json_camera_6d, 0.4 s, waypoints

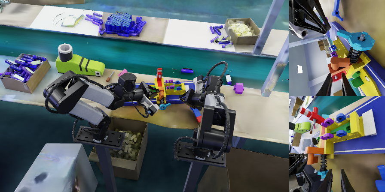R 175 12 1182, -56 -5 83, 74 42 52, 18. L 54 -17 1186, 82 -9 56, -38 63 67, 20. Camera 970, 0 -67 -74
{"right": {"position": [0.175, 0.012, 1.182], "rotation": [0.373, -0.906, 0.200, 0.741, 0.421, 0.523], "gripper": 0.018}, "left": {"position": [0.054, -0.017, 1.186], "rotation": [0.415, 0.769, -0.486, -0.385, 0.632, 0.672], "gripper": 0.020}}

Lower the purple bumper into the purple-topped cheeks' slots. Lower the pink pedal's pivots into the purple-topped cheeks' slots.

{"right": {"position": [0.175, 0.011, 1.182], "rotation": [0.379, -0.904, 0.198, 0.739, 0.424, 0.523], "gripper": 0.018}, "left": {"position": [0.059, -0.009, 1.181], "rotation": [0.375, 0.774, -0.510, -0.371, 0.630, 0.683], "gripper": 0.021}}
